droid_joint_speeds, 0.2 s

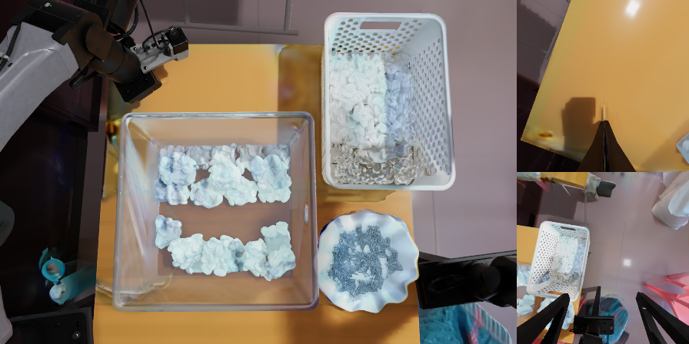R joints -13 76 98 -83 -6 -12, 278 -448 319, 47 1 -88, 1 -100 0, 92. L joints -28 143 123 -62 8 39, 447 147 20, 6 -17 -98, -92 -38 1, 1. Camera 165 -30 651, 13 -1 -99, -13 -99 0

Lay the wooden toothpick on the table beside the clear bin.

[0.00, 0.00, 0.00, 0.00, 0.00, 0.00, 0.00, 0.00, 0.00, -0.01, 0.00, 0.00, 0.00, 1.00]
